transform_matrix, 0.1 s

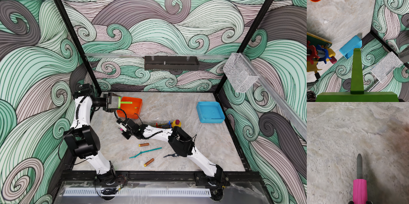R 302 270 39, 38 63 -68, 86 -51 0, 13. L 376 274 275, 39 -78 -49, 74 -6 67, 77. Camera -135 54 887, 65 0 -76, 1 -100 1
right matrix: 0.342 0.861 0.375 0.302 0.586 -0.508 0.631 0.270 0.734 0.004 -0.679 0.039; gripper: 0.013
left matrix: 0.551 0.737 0.392 0.376 0.626 -0.055 -0.778 0.274 -0.552 0.674 -0.492 0.275; gripper: 0.077

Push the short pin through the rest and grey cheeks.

right matrix: 0.367 0.824 0.432 0.301 0.515 -0.567 0.643 0.245 0.774 -0.013 -0.632 0.090; gripper: 0.000
left matrix: 0.531 0.753 0.388 0.373 0.632 -0.047 -0.773 0.270 -0.564 0.656 -0.501 0.271; gripper: 0.036
